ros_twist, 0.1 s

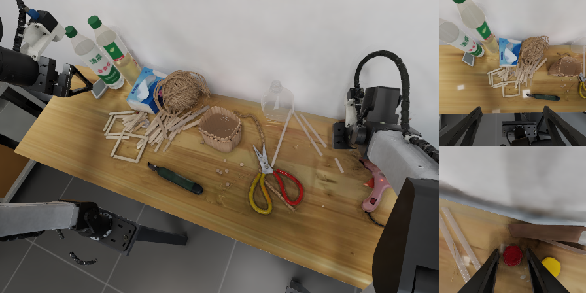R 455 -256 18, 47 13 -87, 27 -96 0, 44. L 276 352 292, 44 -2 -90, 0 -100 1, 93. Camera 91 -140 651, 33 29 -90, 35 -92 -17

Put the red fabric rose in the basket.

right_twist: {linear: {x: 0.000, y: 0.000, z: 0.000}, angular: {x: 0.00, y: 0.00, z: 0.00}}
right_gripper: {position: 0.038}
left_twist: {linear: {x: 0.000, y: 0.000, z: 0.000}, angular: {x: 0.00, y: 0.00, z: 0.00}}
left_gripper: {position: 0.093}
